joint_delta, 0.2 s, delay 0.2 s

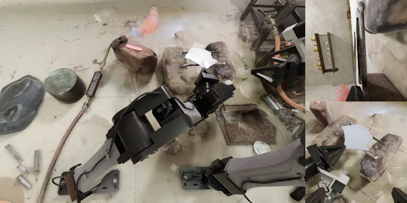R joints -47 102 95 -79 -51 -86, 329 -368 222, 60 51 -62, 64 -77 -1, 91. L joints -61 137 82 45 -50 85, 400 -235 100, 98 -19 -10, -9 7 -99, 1. Camera 54 1 555, 41 -3 -91, -3 -100 2

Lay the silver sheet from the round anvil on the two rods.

R500500500500500500501 L504523506545488501499
